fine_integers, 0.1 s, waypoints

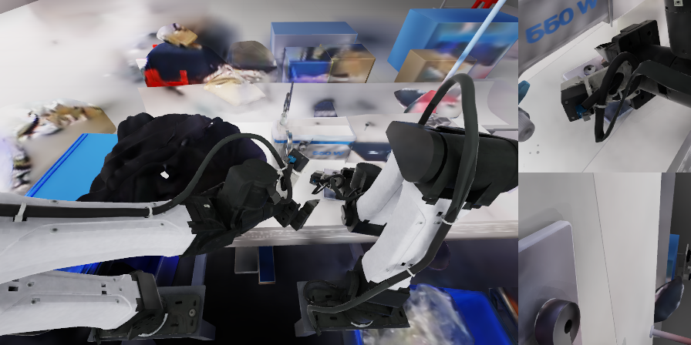R 361 -301 41, 90 -21 -39, 38 -8 92, 23. L 211 -108 169, 55 -74 -39, -80 -60 1, 91. Camera -68 -5 562, 65 -3 -76, -4 -100 0
36126,-30136,4143,16249,12976,8522,2272,21123,-10754,16926,20272,-10121,13449,9073

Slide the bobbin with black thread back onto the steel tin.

36139,-30303,4228,16279,12998,8514,2212,21173,-10716,16892,20412,-10158,13311,9164
